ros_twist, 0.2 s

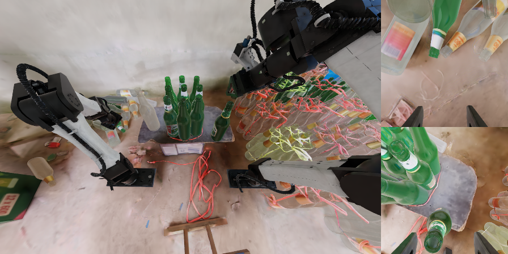R 250 -159 534, 48 26 -84, 43 -90 -3, 61. L 340 509 195, 38 24 -89, 87 -42 25, 47. Camera -84 4 784, 56 1 -83, 1 -100 0

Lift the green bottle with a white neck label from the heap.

right_twist: {linear: {x: 0.000, y: 0.000, z: 0.000}, angular: {x: 0.00, y: 0.00, z: 0.00}}
right_gripper: {position: 0.062}
left_twist: {linear: {x: 0.037, y: 0.031, z: -0.096}, angular: {x: 0.29, y: 0.13, z: -0.22}}
left_gripper: {position: 0.047}
